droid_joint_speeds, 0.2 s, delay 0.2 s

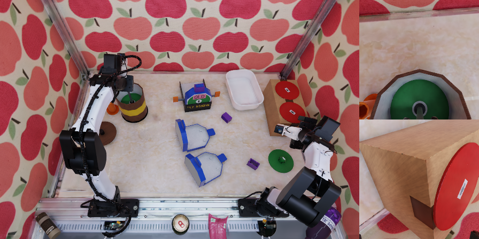R joints -38 71 43 -19 -18 -108, 301 -472 144, 69 -16 -70, 69 -16 71, 93. L joints -4 101 94 -41 0 0, 484 273 230, 66 -5 -75, -7 -100 0, 20. Camera -141 50 963, 51 -1 -86, 0 -100 1

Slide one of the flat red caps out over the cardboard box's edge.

[0.18, 0.33, 0.07, 0.33, 0.14, 0.18, 0.00, 0.00, 0.03, 0.34, -0.36, 0.00, 0.00, 1.00]
